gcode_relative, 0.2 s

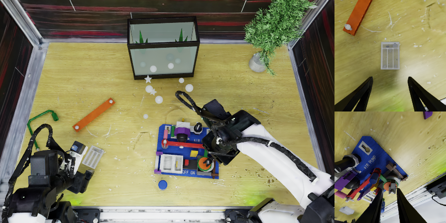R 203 -168 98, 0 3 -100, -73 -68 -3, 30. L 158 274 51, 46 -19 -87, -39 -92 -1, 70. Camera 4 -5 857, 42 -1 -91, 0 -100 1

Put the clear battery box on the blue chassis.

T1 G91 G1 X11.1 Y17.4 Z18.8 A6.6 B-12.4 C5.6 S22.0
T2 G91 G1 X-1.6 Y-0.2 Z-0.4 A0.0 B0.2 C-0.2 S71.0
